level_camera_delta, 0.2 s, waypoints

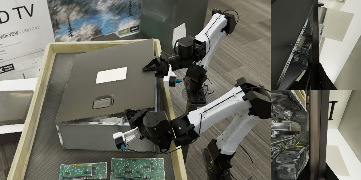R 42 748 928, -95 11 -28, -11 -99 -2, 17. L -25 772 717, -62 17 76, -27 -96 -1, 19. Camera 1012, 0 68 74, 100 0 0

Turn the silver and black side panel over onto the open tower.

R499517505498504490483 L498510506498499500481
